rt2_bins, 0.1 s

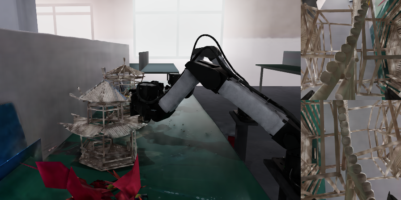R 509 -302 120, 85 53 2, 1 -6 100, 77. L 538 -95 123, 47 -88 2, -4 -4 -100, 79. Camera 312 973 349, 13 -97 -20, -99 -14 0

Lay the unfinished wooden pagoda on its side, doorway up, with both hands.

0 128 128 128 128 128 128 85 128 128 128 128 128 128 83
